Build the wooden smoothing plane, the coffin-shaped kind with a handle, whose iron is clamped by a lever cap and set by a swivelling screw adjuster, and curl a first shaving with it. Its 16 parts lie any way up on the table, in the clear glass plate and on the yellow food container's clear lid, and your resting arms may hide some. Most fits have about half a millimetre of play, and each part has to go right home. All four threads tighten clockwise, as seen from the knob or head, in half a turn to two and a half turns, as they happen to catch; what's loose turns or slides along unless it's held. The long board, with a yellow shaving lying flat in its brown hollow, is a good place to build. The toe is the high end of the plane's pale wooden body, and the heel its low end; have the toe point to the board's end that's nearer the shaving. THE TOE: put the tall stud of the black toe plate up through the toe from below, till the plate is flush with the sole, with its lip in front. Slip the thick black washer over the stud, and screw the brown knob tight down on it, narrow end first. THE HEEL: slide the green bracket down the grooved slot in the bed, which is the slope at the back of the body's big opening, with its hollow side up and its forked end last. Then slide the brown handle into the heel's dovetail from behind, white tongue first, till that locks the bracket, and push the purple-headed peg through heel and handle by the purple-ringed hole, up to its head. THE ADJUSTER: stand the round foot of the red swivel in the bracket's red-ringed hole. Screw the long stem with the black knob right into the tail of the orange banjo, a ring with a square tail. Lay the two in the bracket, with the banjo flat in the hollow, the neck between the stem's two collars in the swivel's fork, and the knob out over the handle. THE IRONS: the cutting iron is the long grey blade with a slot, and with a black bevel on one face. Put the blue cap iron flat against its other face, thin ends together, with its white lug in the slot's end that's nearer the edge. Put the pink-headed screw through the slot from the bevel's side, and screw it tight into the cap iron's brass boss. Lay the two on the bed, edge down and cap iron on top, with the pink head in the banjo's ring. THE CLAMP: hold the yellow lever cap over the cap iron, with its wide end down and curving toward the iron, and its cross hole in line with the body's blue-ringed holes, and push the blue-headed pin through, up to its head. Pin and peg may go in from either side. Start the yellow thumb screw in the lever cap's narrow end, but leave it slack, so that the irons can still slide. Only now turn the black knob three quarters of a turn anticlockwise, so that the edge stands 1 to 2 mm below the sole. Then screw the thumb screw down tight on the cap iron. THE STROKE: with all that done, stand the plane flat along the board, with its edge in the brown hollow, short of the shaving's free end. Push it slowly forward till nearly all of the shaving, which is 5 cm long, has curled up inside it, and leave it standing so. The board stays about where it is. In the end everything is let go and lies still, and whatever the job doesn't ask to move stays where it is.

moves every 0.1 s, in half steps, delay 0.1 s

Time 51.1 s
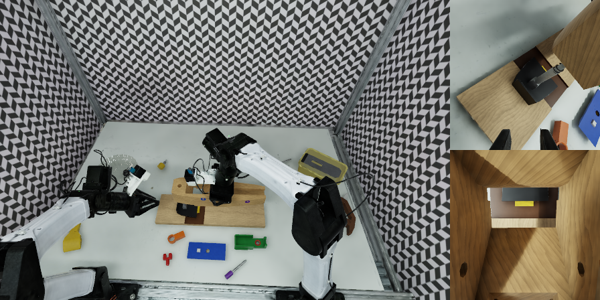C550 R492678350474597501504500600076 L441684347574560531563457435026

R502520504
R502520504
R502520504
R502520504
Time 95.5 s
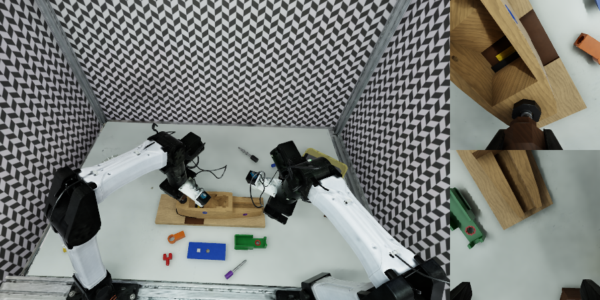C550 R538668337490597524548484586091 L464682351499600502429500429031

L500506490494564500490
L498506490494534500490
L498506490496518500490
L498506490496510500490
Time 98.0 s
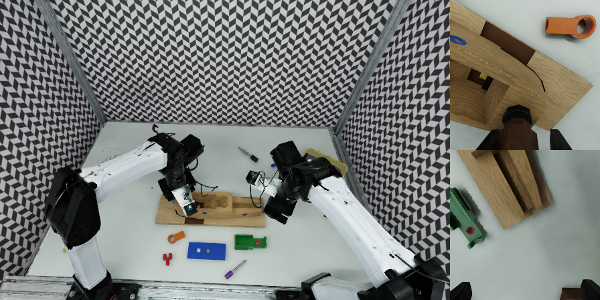C550 R538668337490597524548484586091 L462683348498600498412497452042

L506500510
L509500512
L509500512506500496500
L509500512506456498500
L509500512506410498500
L506500510504374498500
L506500510504354498500
L506500510504346498500
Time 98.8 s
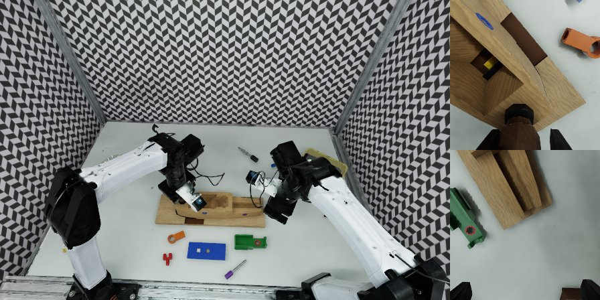C550 R538668337490597524548484586091 L463683349498600499444498417042

L506500510504340498500
L506500510504338498500
L506500510504336498500
L506500510504336498500
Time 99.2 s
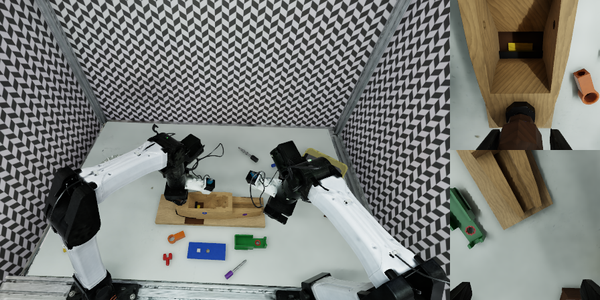C550 R538668337490597524548484586091 L462683350498600498518498402042

L506500510504336498500
L506500510504336498500
L506500510504336500500
L504500510504336500500
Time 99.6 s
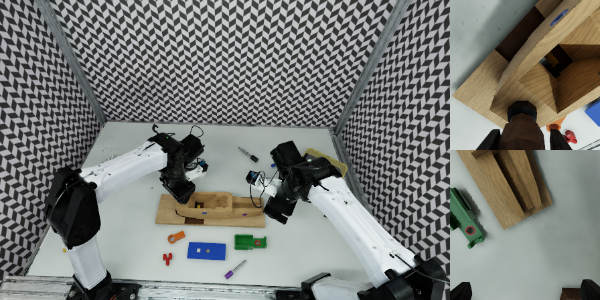C550 R538668337490597524548484586091 L462683349499600497582499443042

L504500510504336500500
L503500512504336500500
L503500512504336500500
L503500512506336502500
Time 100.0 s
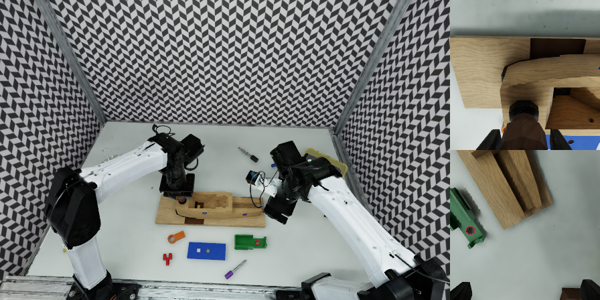C550 R538668337490597524548484586091 L462683349501600497599500517042

L503500512506336502500
L501500514506336502500
L499500514506334502500
L499500512506380502500
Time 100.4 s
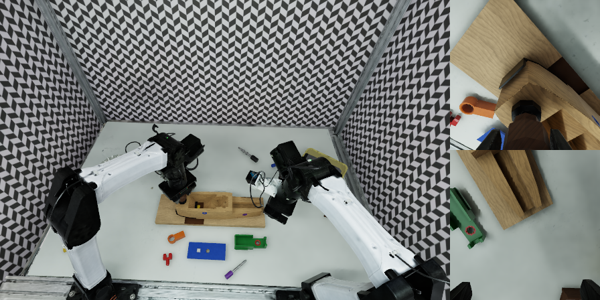C550 R538668337490597524548484586091 L462683348501600497558502582042

L501500512506426502500
L499500512504462502500
L498500510504480502500
L498500510504490502500
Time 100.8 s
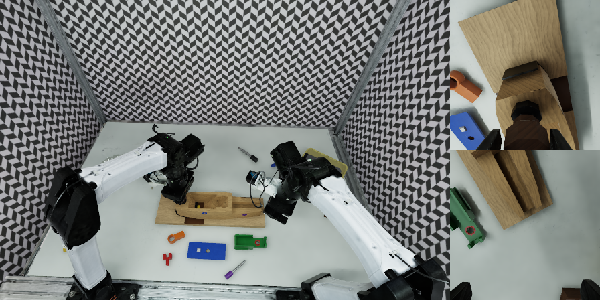C550 R538668337490597524548484586091 L462683348501600498531502595042

L498500510504494502500
L498500510
L498500508
L498500508
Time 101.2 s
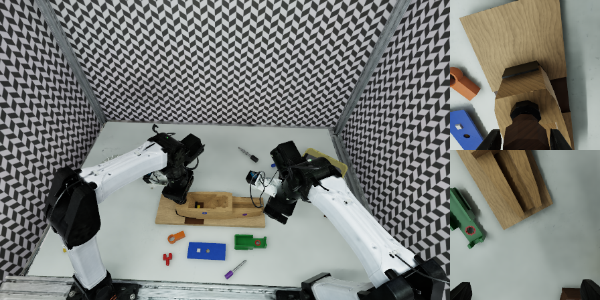C550 R538668337490597524548484586091 L463683349502600498528501596042

L498500506
L498502504
hold
hold
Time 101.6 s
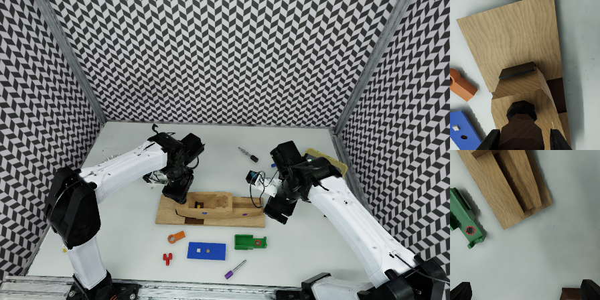C550 R538668337490597524548484586091 L463683349501600500528500596042

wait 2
L496502498
L494502496
L494502496500502502460
L494502496500502502460
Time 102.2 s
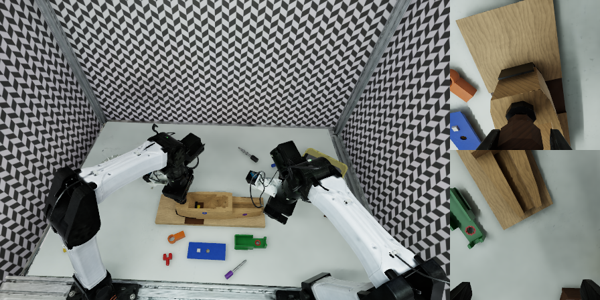C550 R538668337490597524548484586091 L462683349501600500528500596031

L494502496500502500470
L494502496500502500470
L494502496500502500470
L494506496
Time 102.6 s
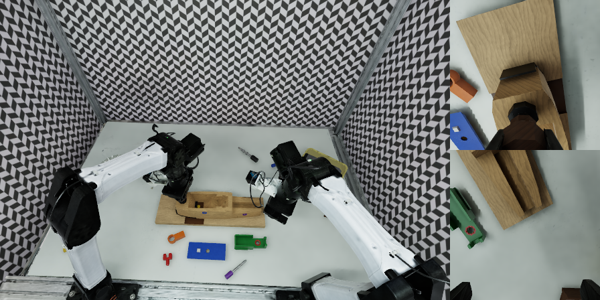C550 R538668337490597524548484586091 L462683349501600500528500596031

L494508498
L494508498498544502490
L494508498498588504490
L494508498498624504490
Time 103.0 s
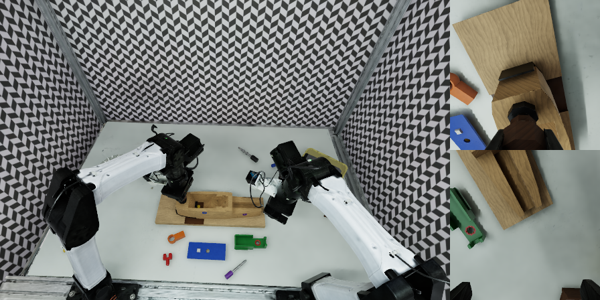C550 R538668337490597524548484586091 L462683350502600501543499590031

L494508498498644504490
L494508498498654504490
L494508498500658504490
L496508498500660504490
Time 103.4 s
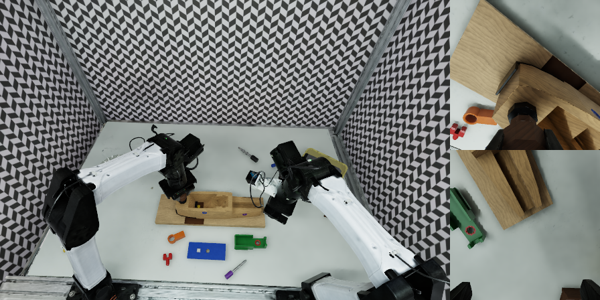C550 R538668337490597524548484586091 L462683350501600500591499541031

L496506498500662504490
L496506498500662504490
L496506498500664504490
L496506498498618504490
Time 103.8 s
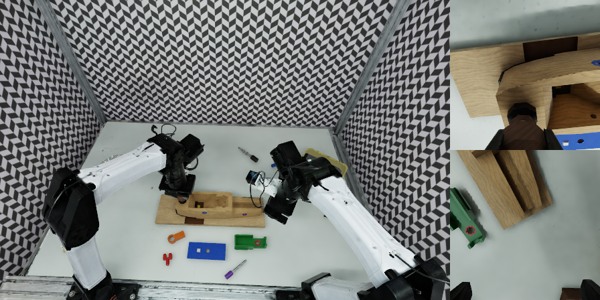C550 R538668337490597524548484586091 L462683350501600500594499466031

L496508498498574502490
L498508498498582502490
L498508498498608502490
L498508498498636502490
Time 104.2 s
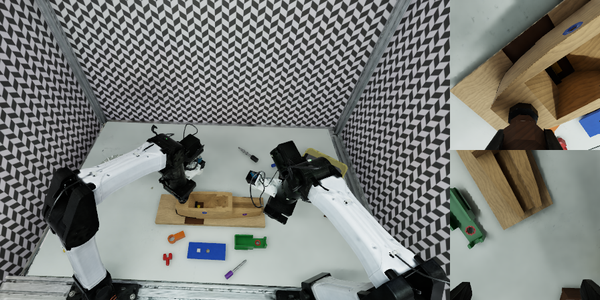C550 R538668337490597524548484586091 L462683350500600500569500428031

L498508498498650502490
L498506496498656504490
L498506496498660502490
L498506496498662502490
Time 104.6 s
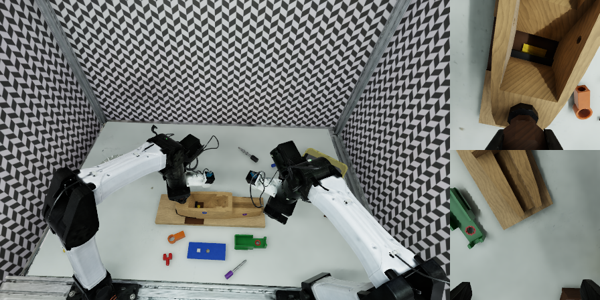C550 R538668337490597524548484586091 L463683350499600501504501400031

L500506496498662502490
L500506496498662502490
L500506496498664502490
L500506496496620502490
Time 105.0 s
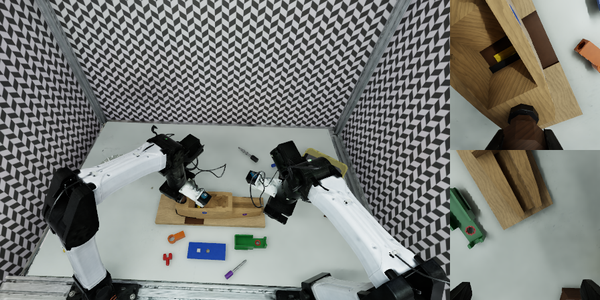C550 R538668337490597524548484586091 L463683350499600501433501426031

L500504496496574500490
L500504496496538500490
L500504494496518500490
L500504494496508500490
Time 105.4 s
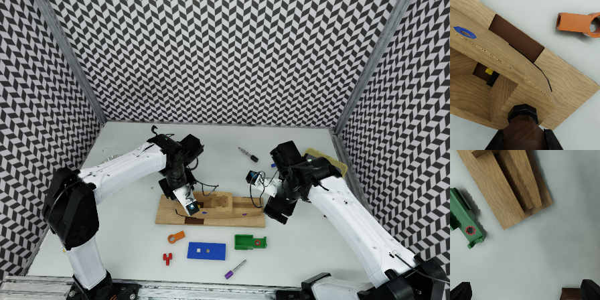C550 R538668337490597524548484586091 L463684350500600502414501450031

L500504494
L500504494
L498504496
L498504496
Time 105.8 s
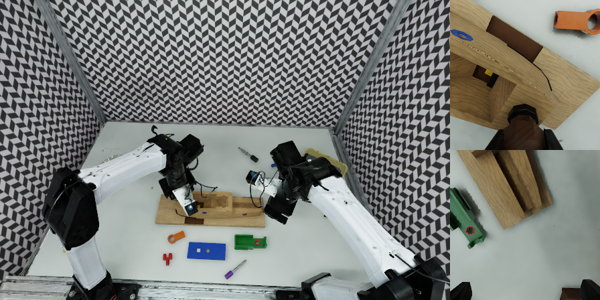C550 R538668337490597524548484586091 L463684350500600502412500452031

L498504496
L498504496
L498504496
L498504496
L498504496
L498504496
L498504496
L498504496
L498504496
L498504496
L498504496
L498504496
L498504496
L498504498
L498504496
L498502498
L500502498
L500500500
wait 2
L500500500500500500514
L500500500500500500512
L500500500500500500510
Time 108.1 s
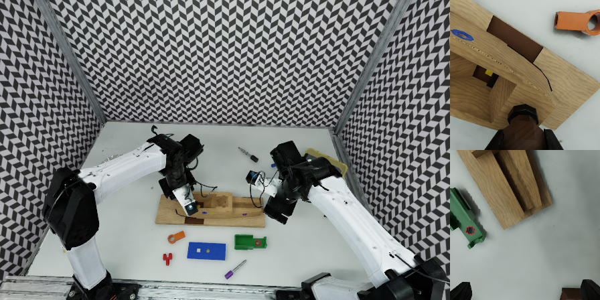C550 R538668337490597524548484586091 L462685349498600499413498451043

L508492508
L508488508506500496500
L508488508506500496500
L512490507506502496500
L516492505506502496500
L514492505506456496500
L512492507506410496500
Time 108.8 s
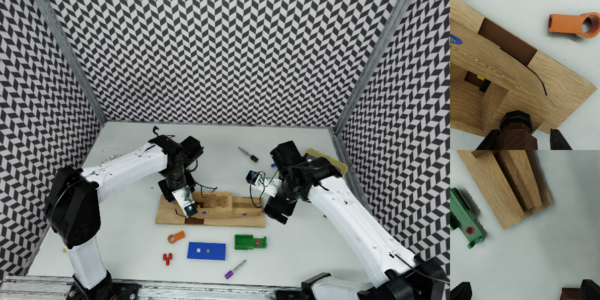C550 R538668337490597524548484586091 L462685349498600499415497447042

L512492507506374496500
L512492507506356496500
L512492507506348496500
L512492507506342496500
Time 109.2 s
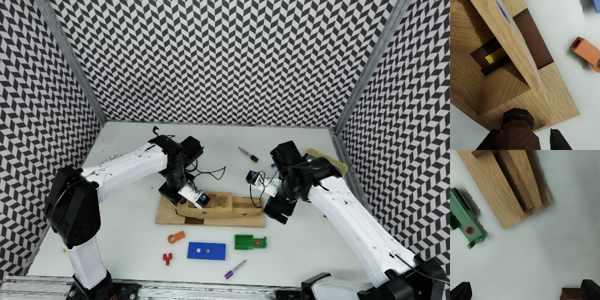C550 R538668337490597524548484586091 L462685349498600498463498407042

L514492507506340496500
L514492509506338496500
L514492509506338496500
L514492509506338496500
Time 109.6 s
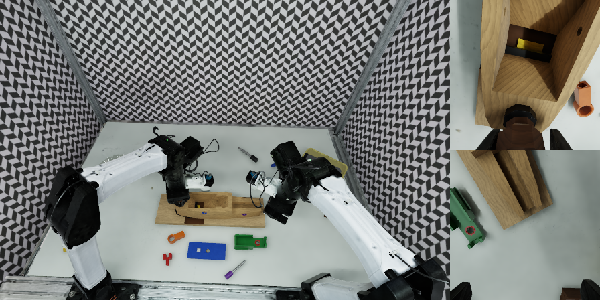C550 R538668337490597524548484586091 L461685349497600497539499408042

L517492511508338496500
L517492511508338496500
L517492513508338496500
L517492513508338496500
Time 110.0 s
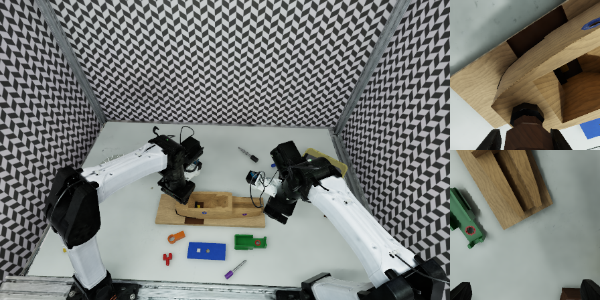C550 R538668337490597524548484586091 L460685349498600497593501462042

L517492513508338496500
L517492513508338496500
L515492515508338498500
L513492515508338500500
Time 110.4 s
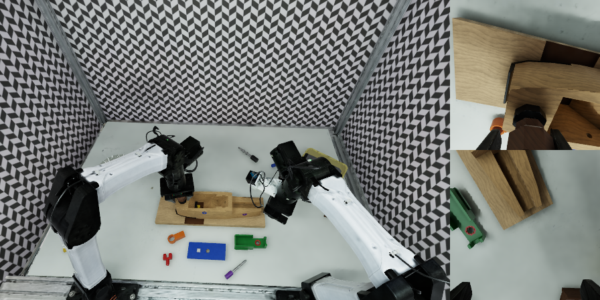C550 R538668337490597524548484586091 L461685348500600496592502538042

L511492516508336500500
L511494514508336500500
L509494514508382500500
L509494514508428500500
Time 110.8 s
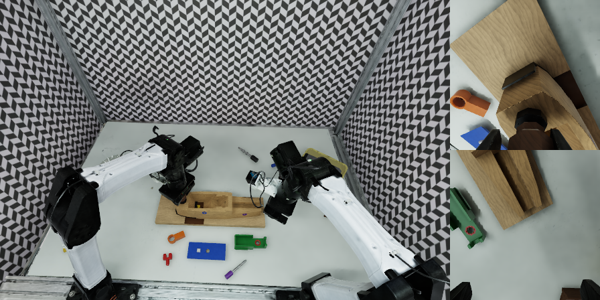C550 R538668337490597524548484586091 L461685348500600497541503591042

L509494512508464500500
L509494512508482500500
L509494514508492500500
L509494512508496500500
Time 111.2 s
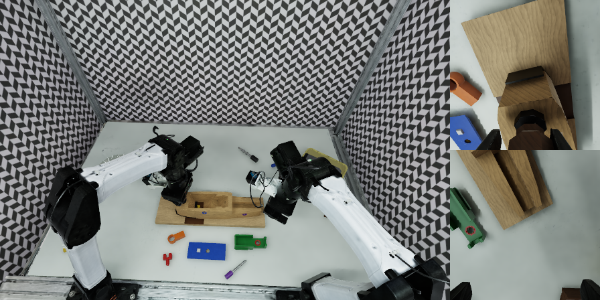C550 R538668337490597524548484586091 L462685348500600497527503596042

L509494512508500500500
L507496512506502498500
L504496510
L502498508
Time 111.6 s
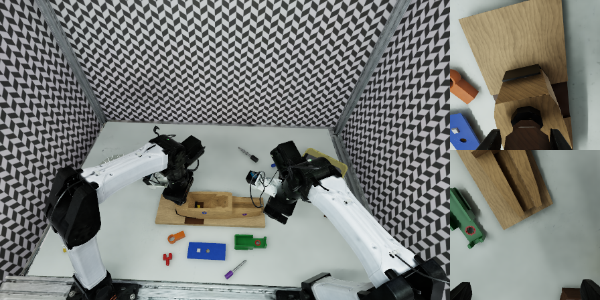C550 R538668337490597524548484586091 L462684349501600499526500597042

L500498504
hold
hold
hold
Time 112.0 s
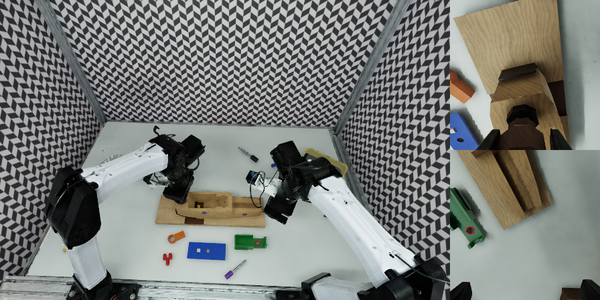C550 R538668337490597524548484586091 L463684349501600500526500597042

L496500500
L494500500
L494500500500500500460
L494500500500500500460
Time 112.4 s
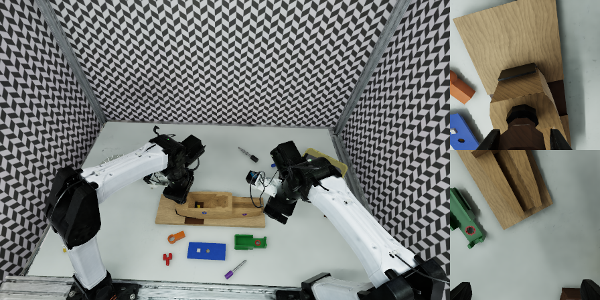C550 R538668337490597524548484586091 L463684349501600500527500596030

L496500500500498500471
L496500500500498500471
L496500500500498500471
L496504500
L496506500
L496506500500538500490
L496506500500580502490
L496506500500612502490
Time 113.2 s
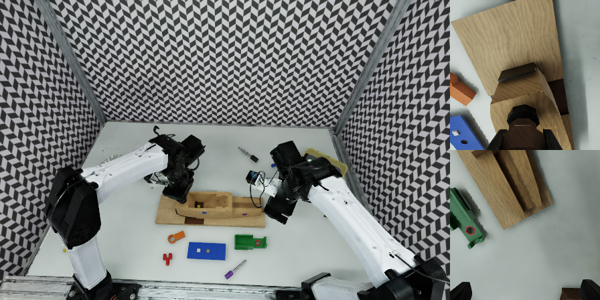C550 R538668337490597524548484586091 L463684349501600500540500592030

L496506500502630502490
L496506500502638502490
L496506500502642502490
L496506500500644502490
